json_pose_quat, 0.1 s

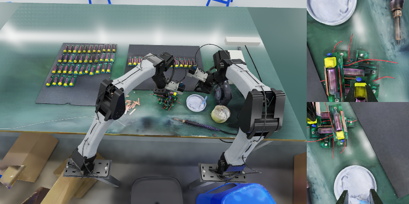R 388 -207 127, 20 45 -87, 91 -41 0, 29. L 360 -55 93, -10 -36 -93, -94 33 -2, 14. Camera -131 3 836, 52 2 -86, 3 -100 0
{"right": {"position": [0.388, -0.207, 0.127], "rotation": [0.138, -0.812, -0.526, -0.211], "gripper": 0.029}, "left": {"position": [0.360, -0.055, 0.093], "rotation": [0.148, 0.565, -0.803, 0.119], "gripper": 0.014}}

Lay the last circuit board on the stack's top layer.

{"right": {"position": [0.389, -0.208, 0.134], "rotation": [0.138, -0.810, -0.527, -0.219], "gripper": 0.030}, "left": {"position": [0.359, -0.066, 0.105], "rotation": [0.149, 0.526, -0.825, 0.141], "gripper": 0.007}}
